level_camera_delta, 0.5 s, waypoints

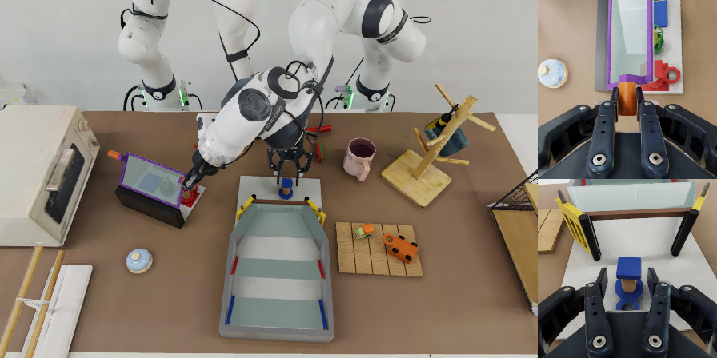R 66 830 576, -9 50 -86, -99 1 11, 51. L -199 736 505, -52 85 5, 38 17 91, 20. Camera 886, 1 82 58, 100 -1 0

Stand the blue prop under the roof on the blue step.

R498497496500500501499 L500500500500500500480
